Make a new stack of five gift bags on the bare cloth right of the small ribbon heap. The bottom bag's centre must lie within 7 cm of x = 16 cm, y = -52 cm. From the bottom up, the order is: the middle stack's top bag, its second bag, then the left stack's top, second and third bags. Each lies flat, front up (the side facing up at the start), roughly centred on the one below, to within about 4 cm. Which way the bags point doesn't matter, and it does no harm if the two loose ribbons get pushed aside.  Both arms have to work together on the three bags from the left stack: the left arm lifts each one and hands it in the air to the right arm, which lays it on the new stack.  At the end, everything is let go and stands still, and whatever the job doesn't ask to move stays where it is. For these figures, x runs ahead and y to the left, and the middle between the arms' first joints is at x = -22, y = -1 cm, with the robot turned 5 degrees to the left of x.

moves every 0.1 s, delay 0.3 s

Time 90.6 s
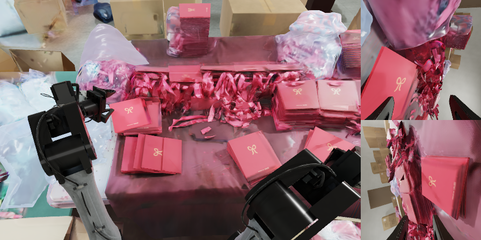C549 R619655345557545569471589466034 L437660410552541575519409536074

L491502503517511504500
L500502502511509502500
L505498502508507501500
L506497503507505500500
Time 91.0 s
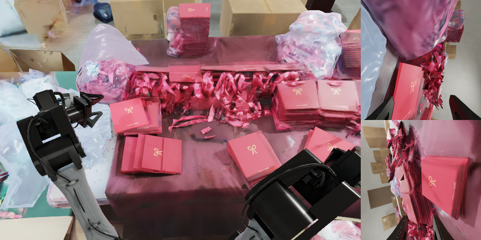C549 R619655345557545569471589466034 L427665409559532574523405522074

L507498503505504500500
L508501501503504499500
L510504500501504498500
L511505500501504498500
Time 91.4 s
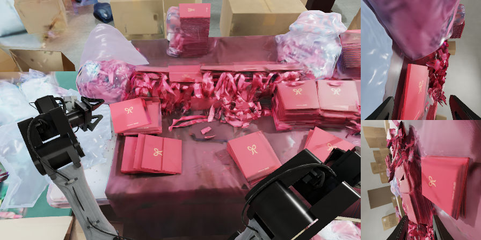C549 R619655345557545569471589466034 L426669409562530573526405517074

L512505500501504498500
L512505499501504498500
L512505499501503498500
L510503499502503498500
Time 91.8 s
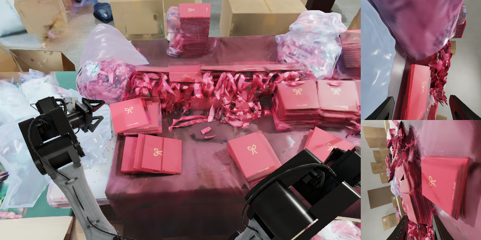C549 R619655345557545569471589466034 L427671409562530573525405517074

L510501499501503498500
L509501499500503497500
L509501499500503497500
L509501499500503497500
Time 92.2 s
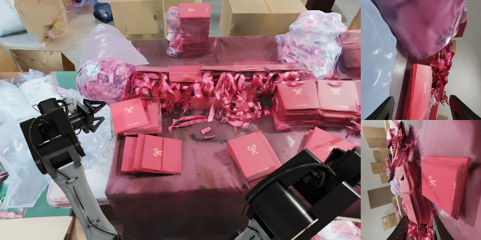C549 R619655345557545569471589466034 L427672409562529573526405516074

L509501499500503497500
L507500499500502498500
L504501499
hold
hold
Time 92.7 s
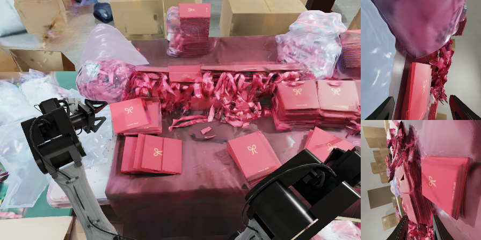C549 R619655345557545569471589466034 L429672409564528572525404516074

hold
L499494511501501501500
L498487522503501502500
L504486523503502502500
L509487518503503502500
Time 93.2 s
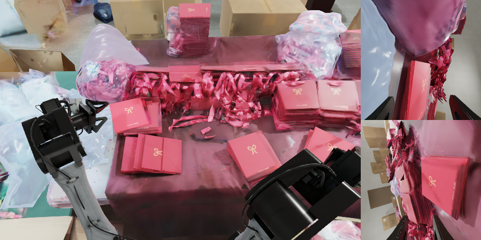C549 R619655345557545569471589466034 L430672409565528571524404516074

L507489511502502502500
L504492507
L502494505502500502500
L502496504501500502500
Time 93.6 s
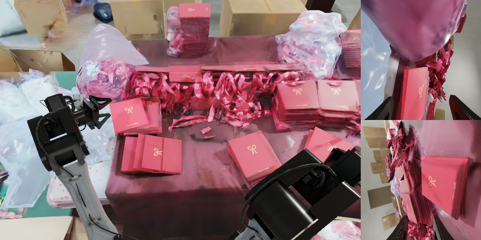C549 R619655345557545569471589466034 L433671413567527569524404514074

L503498502
L504500502500500501500
L504501501
L503501501500500501500
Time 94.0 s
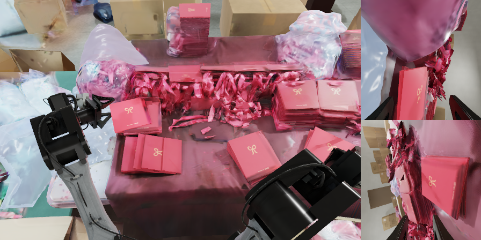C549 R619655345557545569471589466034 L435671414568527568524404514074

hold
hold
hold
L498499500
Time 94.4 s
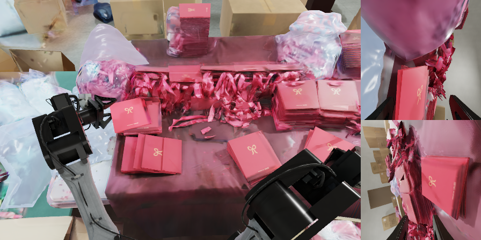C549 R619655345557545569471589466034 L437672414569527567524404514074

L498499500
L498499500
L498499501
L498499501
L498498501
L498498501
L498498501
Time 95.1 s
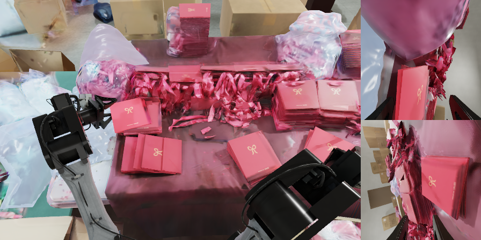C549 R619655345557545569471589466034 L437672414569527567524404514074

L499498501
L499498501
L499498501
L499497501
L499497500
L499497500
L499497500
L499498500
L499498500
L499497500
L499498500
L499498500
L499498500
L499498500
L500490500503501502483
L500482500506502503483
L501479500507502504472
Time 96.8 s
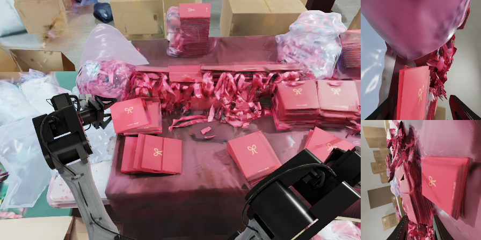C549 R619655345557545569471589466034 L437673414569528567525404514074

L503475500508503504480
L504473499509503503472
L504472499509503503481
L506474498508503502472
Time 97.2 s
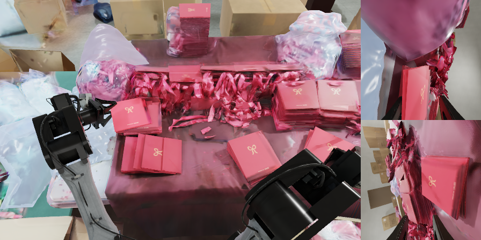C549 R619655345557545569471589466034 L437673414569528567527404512047

L508474497507503501480
L508475496505503500495
L508479496501502499500
L506479498500501499500
